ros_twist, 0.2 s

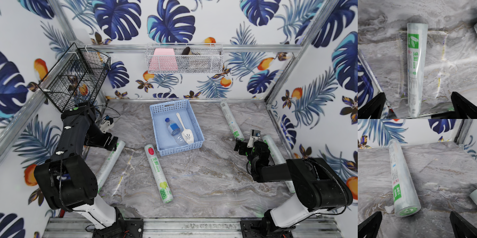R 396 -309 62, 91 -11 -40, -13 -99 -4, 94. L 314 403 148, 6 -1 -100, -22 -98 0, 93. Camera -56 61 808, 63 0 -78, 0 -100 0

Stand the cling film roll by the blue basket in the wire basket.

right_twist: {linear: {x: 0.000, y: 0.000, z: 0.000}, angular: {x: 0.00, y: 0.00, z: 0.00}}
right_gripper: {position: 0.094}
left_twist: {linear: {x: -0.018, y: 0.017, z: -0.005}, angular: {x: 0.04, y: 0.02, z: -0.04}}
left_gripper: {position: 0.094}
